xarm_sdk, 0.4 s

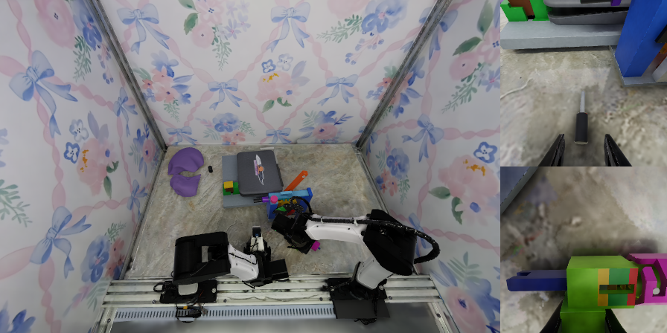R 172 -122 21, 18 -18 -97, -65 -76 2, 30. L 181 57 37, 87 1 -49, 1 -100 1, 37. Camera -116 85 900, 62 -1 -78, -1 -100 0
right.set_servo_cartesian([171.9, -121.5, 21.2, 178.6, -14.6, -40.2])
right.set_gripper_position(277)
left.set_servo_cartesian([181.3, 56.5, 37.3, 179.1, -60.6, 1.5])
left.set_gripper_position(342)

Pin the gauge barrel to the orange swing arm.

right.set_servo_cartesian([171.8, -121.6, 21.4, 178.6, -14.6, -40.2])
right.set_gripper_position(156)
left.set_servo_cartesian([190.9, 58.4, 22.0, 180.3, -59.6, -0.3])
left.set_gripper_position(341)
